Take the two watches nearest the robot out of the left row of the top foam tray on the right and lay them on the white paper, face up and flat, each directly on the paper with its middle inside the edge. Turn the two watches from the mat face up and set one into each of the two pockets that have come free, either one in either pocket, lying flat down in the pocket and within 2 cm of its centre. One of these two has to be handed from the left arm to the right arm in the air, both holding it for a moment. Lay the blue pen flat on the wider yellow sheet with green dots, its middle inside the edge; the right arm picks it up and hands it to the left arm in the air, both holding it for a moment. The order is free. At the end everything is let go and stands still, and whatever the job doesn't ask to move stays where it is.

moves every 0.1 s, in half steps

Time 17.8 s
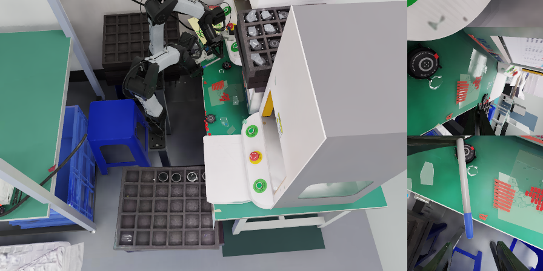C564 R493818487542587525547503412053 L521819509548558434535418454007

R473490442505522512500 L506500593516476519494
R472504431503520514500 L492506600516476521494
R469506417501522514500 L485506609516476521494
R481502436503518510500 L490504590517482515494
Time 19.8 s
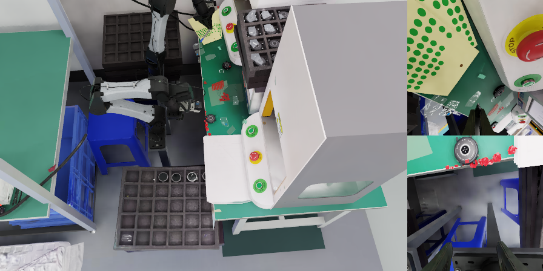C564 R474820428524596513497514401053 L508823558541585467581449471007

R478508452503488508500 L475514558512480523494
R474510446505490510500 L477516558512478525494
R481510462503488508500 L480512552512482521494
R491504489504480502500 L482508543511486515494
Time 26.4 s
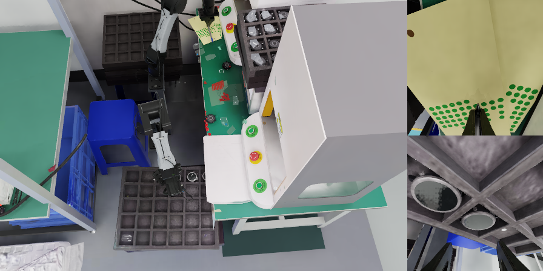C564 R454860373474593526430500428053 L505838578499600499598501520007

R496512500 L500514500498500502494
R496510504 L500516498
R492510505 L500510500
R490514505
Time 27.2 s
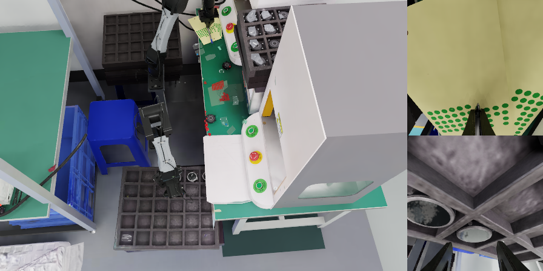C564 R454864371474594523431499428053 L504841578498600497598503520007

R485508517 L502498502
R487504515
R489504515
R489504515
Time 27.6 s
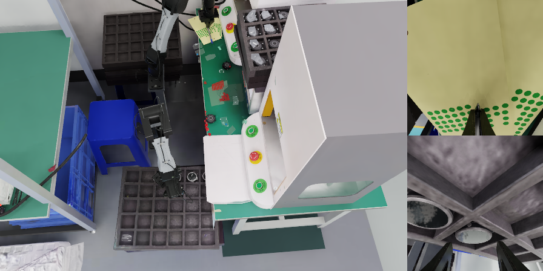C564 R453865372474594524431499428053 L504841578498600497598503520007

R489502515
R491502511
R496500506
hold
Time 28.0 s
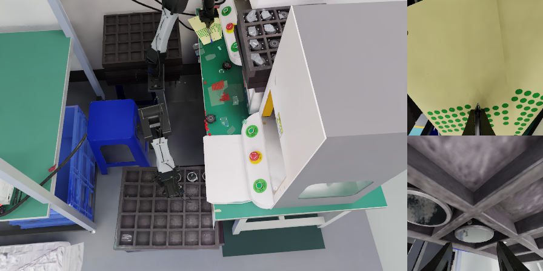C564 R452865373474593525431500428053 L504841578498600497598503520007

hold
hold
hold
hold
R500504500 L502498500500498498514
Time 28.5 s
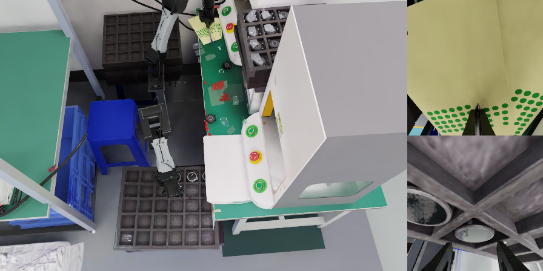C564 R452865373474593526431501428053 L504841578498600497598503520007

R498506502 L502498500500498498513
R498510504 L500498500500500500510
R498512502
R500510502
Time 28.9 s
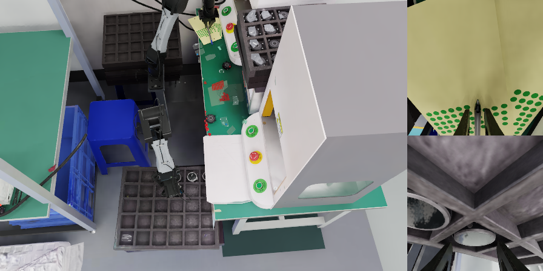C564 R452866374474593526431501428053 L504841578498600498598502520019

R500506500
R500502500502500500495
R500502498502500500495
R500502496
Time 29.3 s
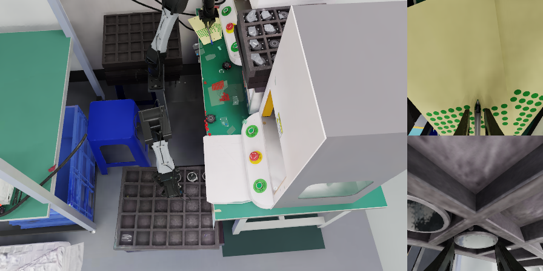C564 R451867374474593527431501428049 L504841578498600498598502520019

R503500492
R503504492
R503506492
R501504494
R500502496
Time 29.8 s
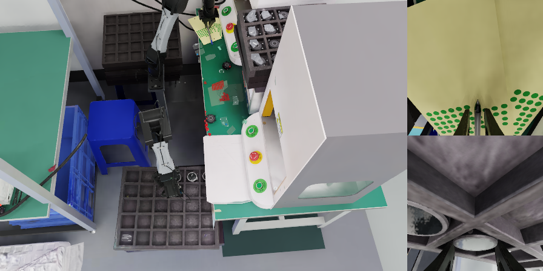C564 R451868374474593527431501428048 L504841578498600498598502520019

R502500496
R502500494
R502500496
R502500494
R502500494
R502500494
R502500494
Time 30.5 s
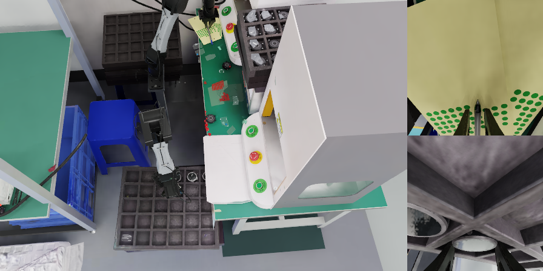C564 R451868374474593527431501428048 L504841578498600498598502520019

R502498496
R502498496
R502500496
R502500496
R502500496
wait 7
R502500498498500500491 L502484500502498496500
R500500500500500500491 L502468500506500495500
R500500502500500500494 L489446489510504495500
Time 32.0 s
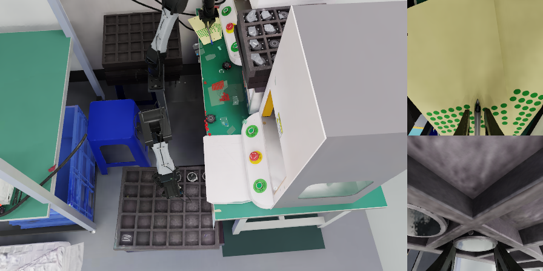C564 R452868373474593527431501428046 L504840578499600498598501520019

R500500504500500500494 L474426474514508495500
R500490502500500500494 L468428449518512496500
R500482500498500500504 L470444433520518498500
R500466498 L479468420522522500500
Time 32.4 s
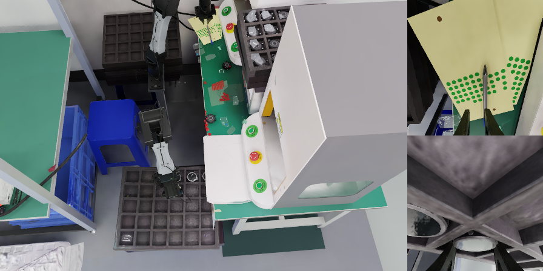C564 R451867374474593527431501428046 L501828571504600509599495514019

R500450498494500498500 L483482414522522502500
R506428497494502498500 L487492415522520504540
R510416499494504498500 L489496419522518504540
R510432499494504498500 L489500443516510503526
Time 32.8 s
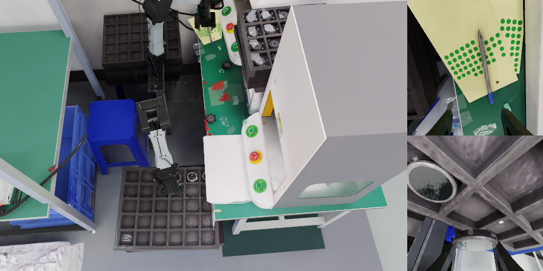C564 R452857374474593526430501428046 L502825557507598519600493499060

R520434498494508498500 L486504453514506503508
R528428506498510500500 L490508457516504501500
R536418507496510500500 L490510447516506501500
R530436499492510497500 L489506461512502503500
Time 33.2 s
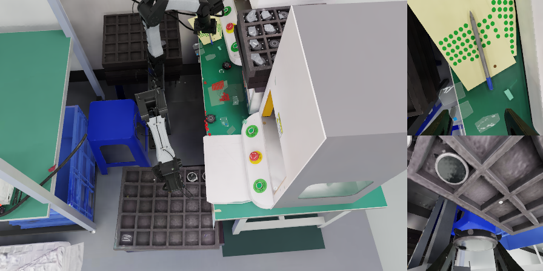C564 R455845374474593527429501430046 L502825549509596525599492492065

R540444503492512497500 L489508463512500503500
R551442514496512498500 L491510459514502501500
R563434517496512498500 L492512447516504501500
R551448508494512498500 L491510463514502501500
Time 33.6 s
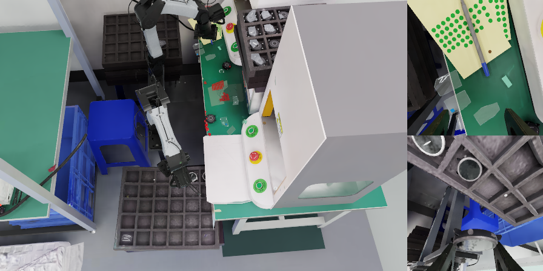C564 R462837375474593528427500431046 L503825542511595530599493486065

R557460511494514498500 L491510467514500499500
R565464519496516498500 L491512465516502499500
R578462525498516498500 L492512453516504499500
R561472519498516498500 L491510467514500501500
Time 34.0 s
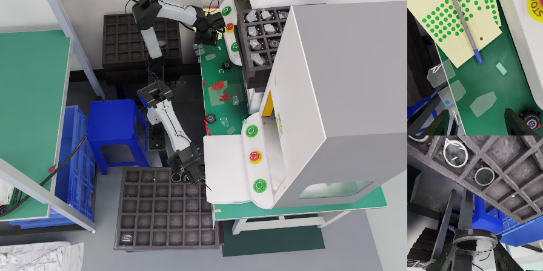C564 R473831377476594526425499434046 L505826535514592536598493479065

R562482521500516500500 L491512469514500501500
R566488528504516502500 L493514463516502499500
R582490531504516502500 L496514453518504500500
R556494525504516502500 L492510471514500499500
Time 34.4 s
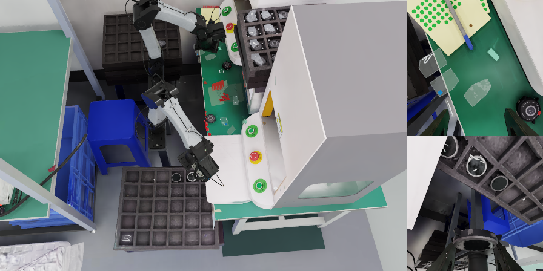C564 R485829379478594526423499437046 L506827527517590540596494473065

R556496525504518502500 L497512470516500497500
R562496527504518504500 L501514460520504498500
R558498525504516502500 L501516460518504498500
R558498527506518502500 L505520464522504500500
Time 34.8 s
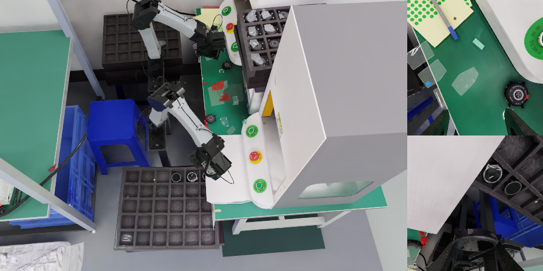C564 R495828381480594527419499441046 L509826519523586546594493466065

R558498527506520504500 L509528463526504500500
R562500527504520502500 L515532463528508502500
R558502529504520502500 L520526474528508498500
R548502524506520504500 L525520490530510497500
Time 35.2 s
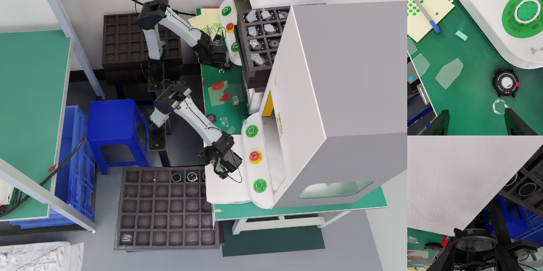C564 R505828383482594528415500447046 L514830511528580552591496458065

R544504522506520504500 L528516498530512497500
R536508521506520504500 L523516508530512501500
R530508521504520504500 L519516512528512504500
R527510518504520504500 L515514513522508506500
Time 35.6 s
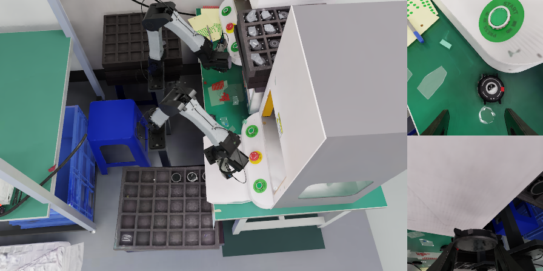C564 R511830385483594531411500454046 L520831511534574559588497453065

R527512516504518504500 L515514513515506507500
R525516516504518502500 L519514512512502505500
R525518514504518502500 L525512512510502503500
R519520514504516502500 L525510512508500503500
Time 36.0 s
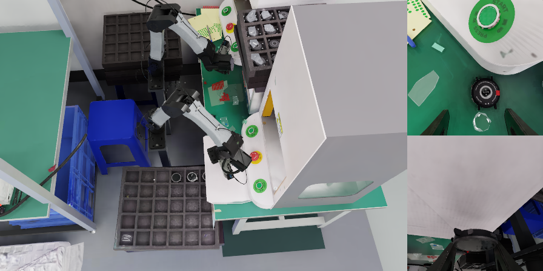C564 R514832386486593533408499461046 L523833510535572560587499450065

R515520513504514502500 L521508514508500503500
R511518513504510502500 L519508516506498502500
R507518515504506504500 L515510515506498502500
R505522514504504504500 L515510515506498502500
